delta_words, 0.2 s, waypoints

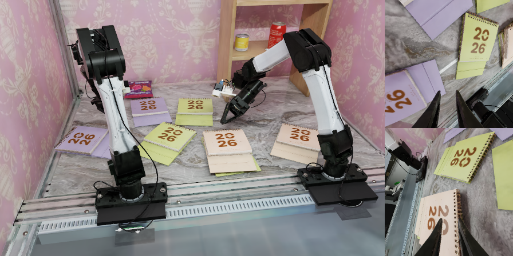R 121 589 942, -66 56 -50, -9 60 80, 29. L -258 549 905, 38 93 -5, 85 -37 -38, 28. Camera 657, 0 55 83, 100 0 0

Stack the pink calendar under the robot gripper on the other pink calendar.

R right 25 up 4 away 5 tipaway 0 close 1 L right 0 tipaway 0 open 1
